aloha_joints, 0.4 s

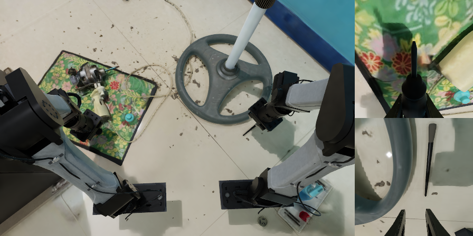R joints -17 112 40 -17 -4 36, 248 -250 94, 4 6 -100, -80 -60 -7, 29. L joints 36 125 49 -14 4 -19, 240 346 54, 4 -6 -100, 82 -57 6, 28. Camera 52 53 846, 27 -2 -96, -4 -100 1
[0.625, 2.182, 0.859, -0.249, 0.068, -0.334, 0.30, -0.304, 1.947, 0.694, -0.294, -0.071, 0.626, 0.32]

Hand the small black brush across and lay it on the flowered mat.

[0.642, 2.276, 0.883, -0.202, 0.000, -0.347, 0.23, -0.339, 2.066, 0.722, -0.246, 0.000, 0.603, 0.33]
